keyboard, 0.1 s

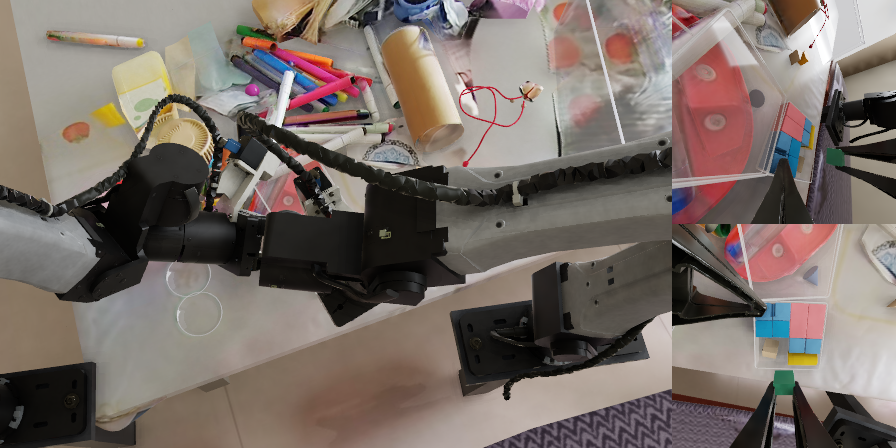R 17 636 192, -12 97 22, 86 -1 52, 18. L -50 666 245, 83 54 13, 53 -72 -44, 0. Camera 700, 0 93 38, 100 0 0

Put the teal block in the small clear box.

R> f1 s1 x3
